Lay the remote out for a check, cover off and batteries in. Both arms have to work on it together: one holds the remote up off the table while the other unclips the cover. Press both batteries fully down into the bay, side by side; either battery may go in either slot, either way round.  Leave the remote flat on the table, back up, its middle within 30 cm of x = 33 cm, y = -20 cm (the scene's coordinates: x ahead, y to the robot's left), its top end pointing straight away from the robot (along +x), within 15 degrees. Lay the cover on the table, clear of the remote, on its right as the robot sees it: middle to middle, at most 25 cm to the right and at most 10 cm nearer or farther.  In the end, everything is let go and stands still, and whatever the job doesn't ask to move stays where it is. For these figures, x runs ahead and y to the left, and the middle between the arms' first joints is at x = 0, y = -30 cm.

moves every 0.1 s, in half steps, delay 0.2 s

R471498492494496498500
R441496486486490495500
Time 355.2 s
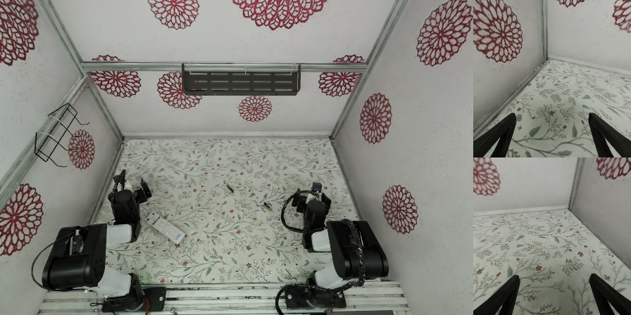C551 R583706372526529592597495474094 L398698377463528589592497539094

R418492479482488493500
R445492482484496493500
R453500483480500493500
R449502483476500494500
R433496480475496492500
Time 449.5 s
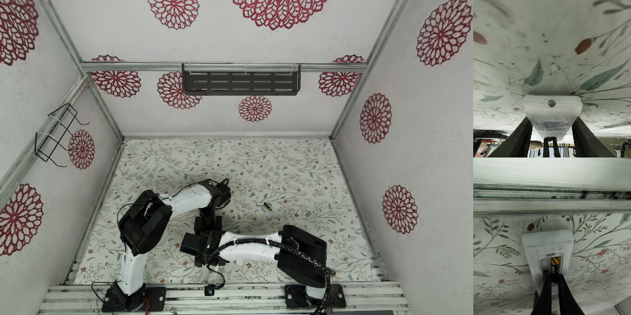C551 R479722310481597514402482495009 L480725328500593464600502504049

R500502496 L499506510
R500502496 L499506510
R500502496 L499506510
R500502496 L499506510
R500502496 L499506510
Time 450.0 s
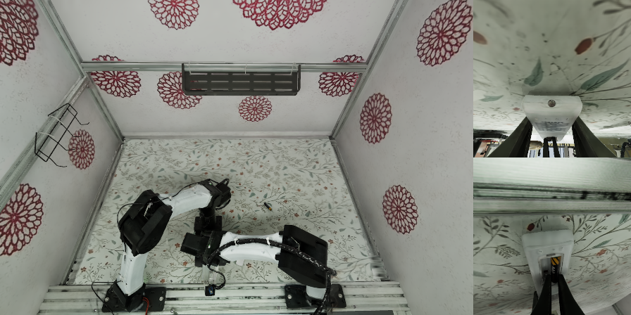C551 R479722310480597514402481493009 L480725328500593464600502504049

R500502496 L499506510
R500502496 L499506510
R500502496500500500514 L499506510
R500502496500500500509 L499506510
R500502498500500500506 L499506510
R502500524510506499500 L499506510
R505500542516508499500 L499506510
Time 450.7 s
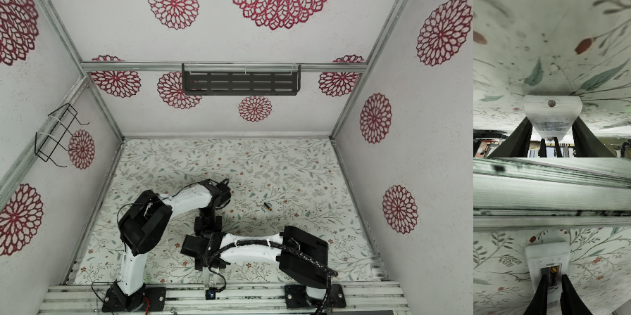C551 R479722304479598505403479491018 L480725328500593464600502504049

R505500540518508499500 L499506510
R503500540518508499500 L499506510
R504488538516506497500 L499506510
R504476534514506497500 L499506510
R502474526503504486500 L499506510
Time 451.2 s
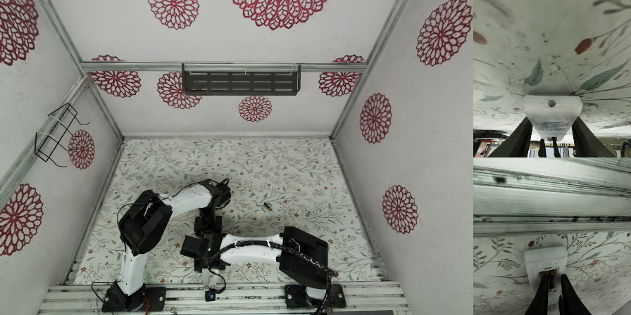C551 R479722306478597507403479492018 L480725328500593464600502504049

R499474520494502476500 L499506510
R493478518488502469500 L499506510
R505494512481500461500 L501506510
R516504501484498467500 L499506510
R522502495490498477500 L499506510
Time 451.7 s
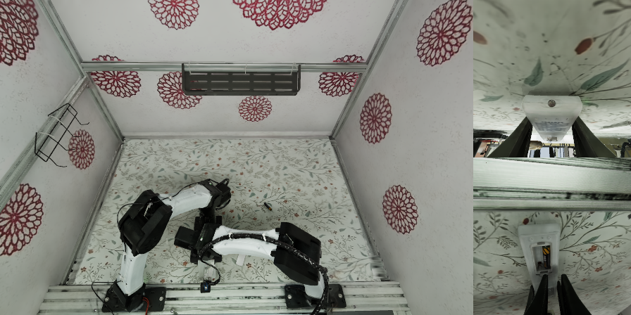C551 R477718311489599505401490496018 L480725328500593464600502504049

R521498491495496486482 L499506510
R508496493497496492482 L499506510
R500496496 L499506510
R496496498 L499506510
R494498500 L499506510
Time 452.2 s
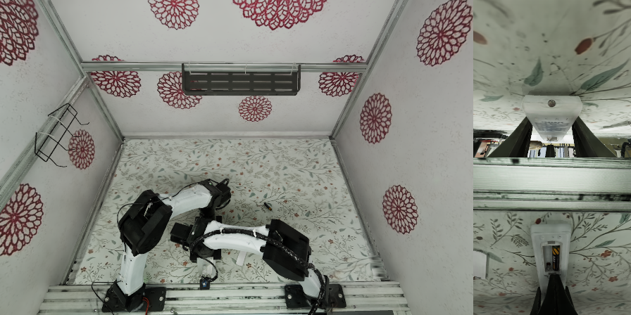C551 R480719310499600501400499496000 L480725328500593464600502504049

R496500500 L499506510
R498512500 L499506510
R500518498 L499506510
R500522498 L499506510
R500524496 L499506510
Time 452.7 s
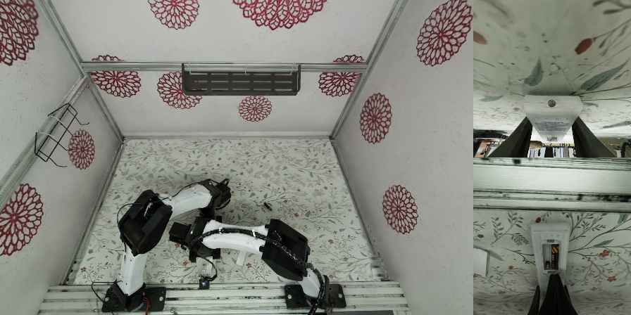C551 R479719310500600501400500495000 L480725328500593464600502504049

R502526494 L499506510
R505528490 L499506510
R505528488 L499506510
R505528488 L499506510
R503522492 L499506510
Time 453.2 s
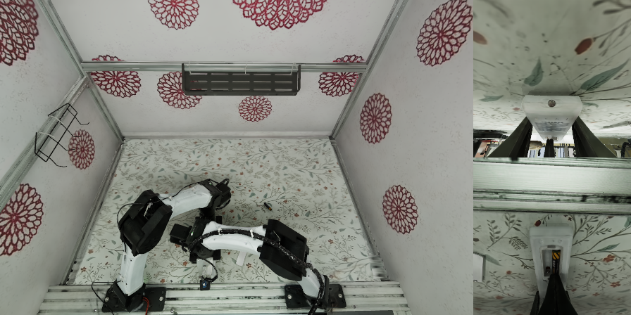C551 R480721309500600500400500494000 L480725328500593464600502504049

R502516494 L499506510
R502516494 L499506510
R502516494 L499506510
R502516494 L499506510
R502516494 L499506510
R502514494 L499506510
R502514494 L499506510
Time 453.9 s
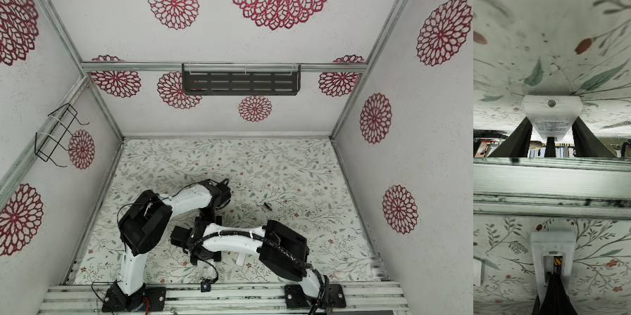C551 R480722309500600501400500494000 L480725328500593464600502504049

R502514494 L499506510
R502514494 L499506510
R502514494 L499506510
R502514494 L499506510
R502514494 L499506510
R498492502506502500500 L499506510
R497470508512502501500 L499506510
R505444510524502502500 L499506510
R513420513534504504500 L499506510
R539418515530516504500 L499506510
R567426520522528505500 L499506510
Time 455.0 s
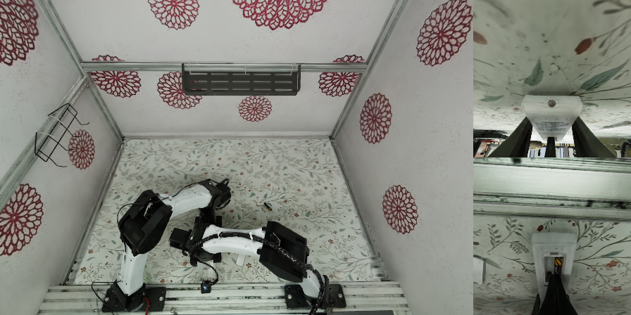C551 R480720309501600506400501493000 L480725328500593464600502504049

R590452520512536501500 L499506510
R598472528508546497514 L499506510
R595478536506552500506 L499506510
R566480530506542502500 L499506510
R562480532508544503500 L499506510
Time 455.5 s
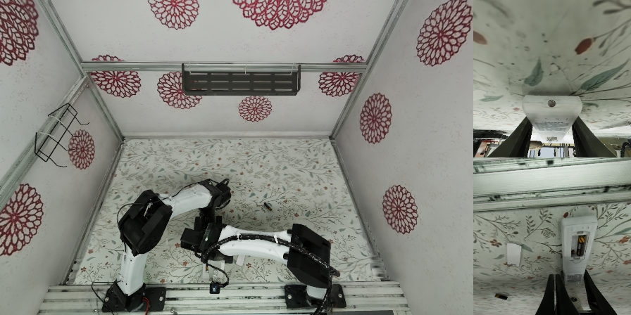C551 R494712311503599513401501511009 L480725328500593464600502504049

R561484536508548503505 L499506510
R571488541508554501506 L499506510
R573486549508558501505 L499506510
R573486547510558501500 L499506510
R573488545510560501500 L499506510
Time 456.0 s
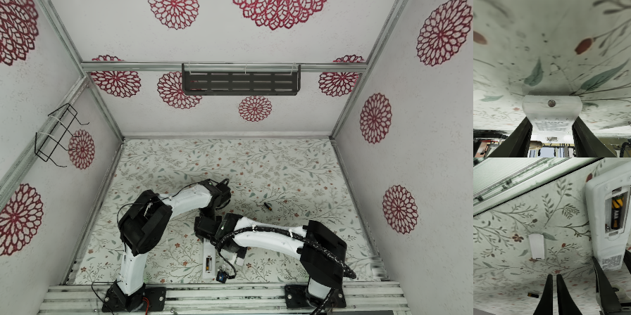C551 R506712317507599512408501539007 L480725328500593464600502504049

R573488543510560499506 L499506510
R571488543510560499506 L501506510
R569488544512558499507 L499506510
R567490542512558497500 L499506510
R563490542512558497505 L499506510
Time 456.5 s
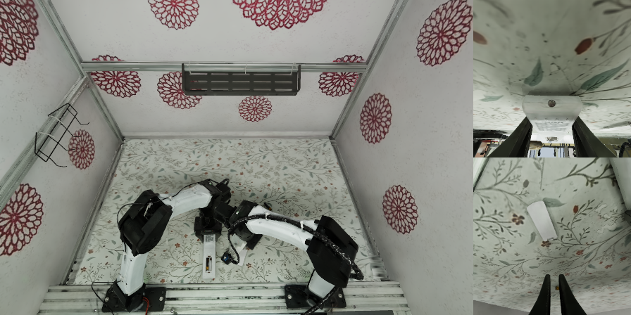C551 R519712326512599511428501569013 L480725328500593464600502504049

R561490542514558497500 L499506510
R559492540514558495505 L499506510
R557492540514558493500 L499506510
R551494541514560493505 L499506510
R547496545514560493500 L499506510
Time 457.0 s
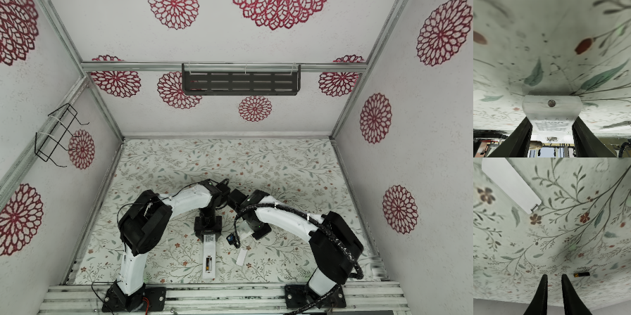C551 R528712334517598511456497590020 L480725328500593464600502504049

R537496548516560493505 L501506510
R531492552518558493500 L499506510
R528490552520558493505 L499506510
R526490552520560493500 L499506510
R523490551519560491505 L499506510
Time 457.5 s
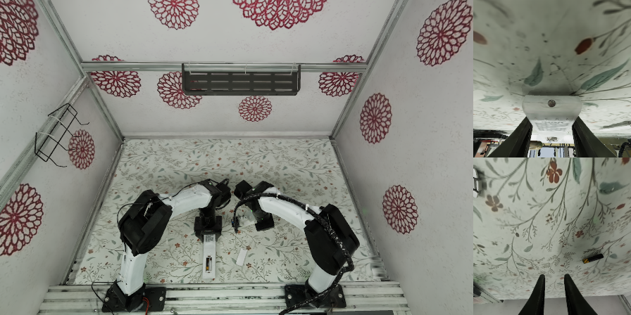C551 R535713342524597509489493599027 L480725328500593464600502504049

R521490549519560491500 L501506510
R519490549521560491500 L499506510
R517490547521560491500 L499506510
R515490547521560491500 L499506510
R513490547523560488500 L499506510
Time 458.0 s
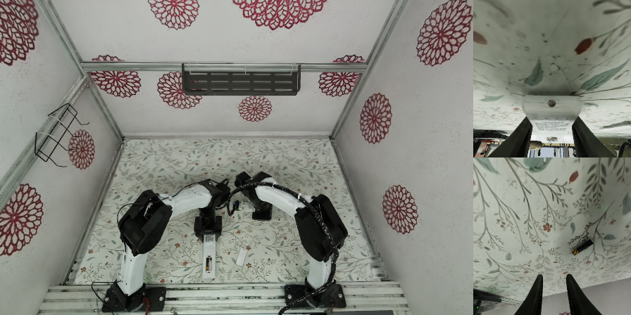C551 R536714351530595508523484596032 L480725328500593464600502504049

R513490547523560488500 L499506510
R513490545523560488500 L499506510
R514490531519546489500 L499506510
R516490529519542489500 L499506510
R514488525517540489500 L499506510
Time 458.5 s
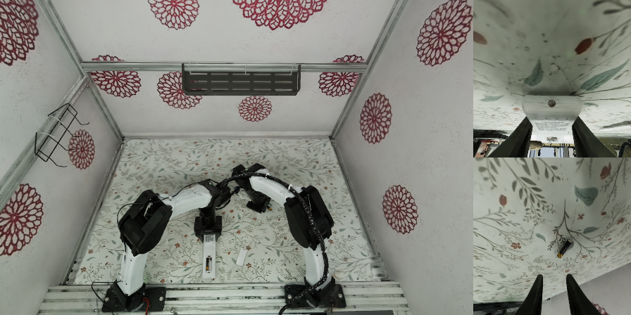C551 R535715359536593507551474582032 L480725328500593464600502504049

R512488531517538491500 L499506510
R514488525515530491500 L499506510
R515488521513526491500 L499506510
R515488519513526491500 L499506510
R512488525515528491500 L499506510
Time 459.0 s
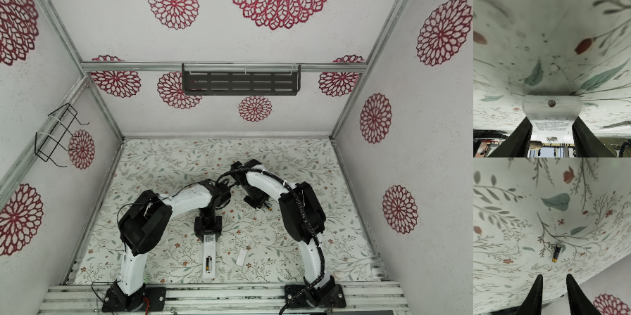C551 R535715362540592505564468570032 L480725328500593464600502504049

R512490527515528489500 L499506510
R514490523513526489500 L499506510
R515490517511518491500 L499506510
R519488509507512491500 L499506510
R517486509508508493500 L499506510
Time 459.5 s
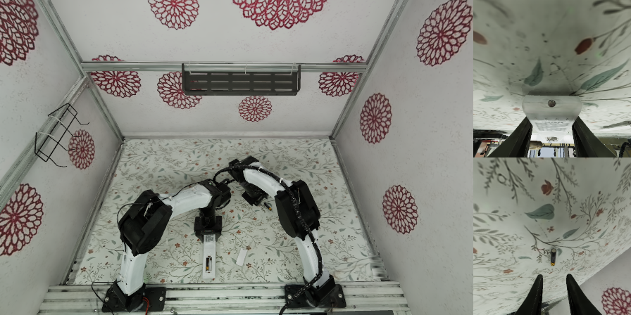C551 R534715366542591505572463559032 L480725328500593464600502504049

R517486509508506493500 L499506510
R515486511508506493500 L499506510
R513488509506504496500 L499506510
R507490508 L499506510
R504494504 L499506510
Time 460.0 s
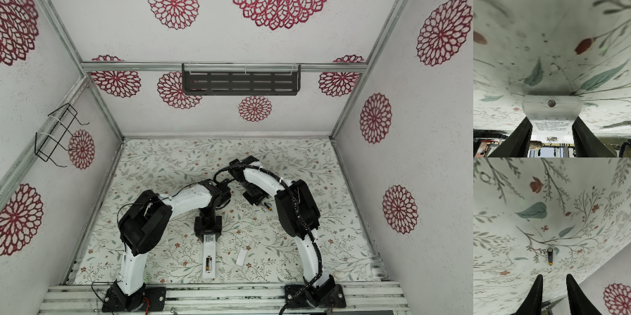C551 R536714366544589505573461556032 L480725328500593464600502504049

L499506510
L499506510
L499506510
L499506510
L499506510
R498514500 L499506510
R500526498500498500500 L499506510
R500536498 L499506510
R502538496 L501506510
